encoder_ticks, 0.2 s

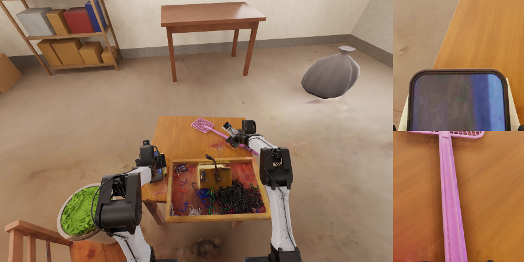R joints 0 147 112 -12 -23 -41, 634 -157 20, 63 40 -67, 68 -69 23, 44. L joints 4 106 54 9 -6 -6, 463 279 56, 70 15 -69, 21 -98 0, 94. Camera -48 47 827, 68 -1 -73, -2 -100 -1
2053,3715,3324,1911,1783,1585,44,2088,3259,2658,2145,1982,1976,94

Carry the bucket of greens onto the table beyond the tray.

2047,3677,3300,1884,1780,1579,45,2085,3222,2655,2094,1978,1975,95
